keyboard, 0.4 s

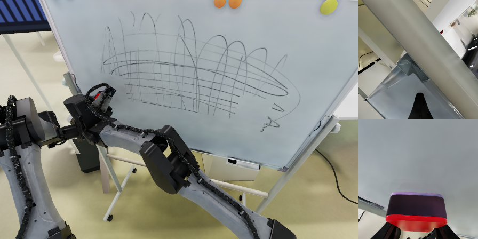R -310 423 558, -19 17 97, 74 67 3, 49. L -376 571 580, 65 28 71, -42 -64 64, 0. Camera 676, 1 68 74, 100 -2 0

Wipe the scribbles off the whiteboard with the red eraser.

R> d9 r38 q1 l2 x42 L> d3 f3 w5
